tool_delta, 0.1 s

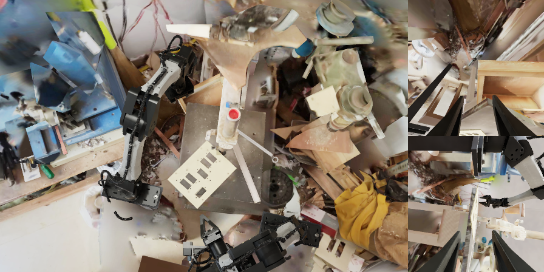R -9 1400 92, -45 12 89, -11 -99 8, 51. L -100 1407 549, 1 99 -11, 88 4 47, 49. Camera 1419, -1 96 27, 100 1 0

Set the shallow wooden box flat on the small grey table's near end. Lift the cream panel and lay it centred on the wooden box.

R504495520492492503499 L504506525497503502499
